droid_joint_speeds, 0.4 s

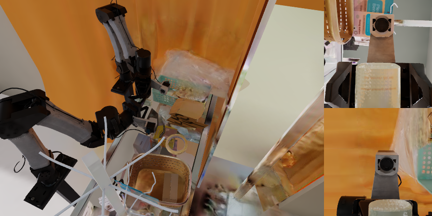R joints 44 95 32 62 -28 90, 253 50 196, 30 96 -1, -2 -1 -100, 73. L joints -27 72 14 56 43 -90, 231 63 195, 34 -94 -3, 3 -2 100, 30. Camera 519 -435 820, -24 60 -77, 93 37 0

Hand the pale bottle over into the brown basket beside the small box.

[0.00, 0.00, 0.00, 0.00, 0.00, 0.00, 0.22, -0.02, -0.01, 0.00, -0.01, -0.02, 0.00, 0.79]
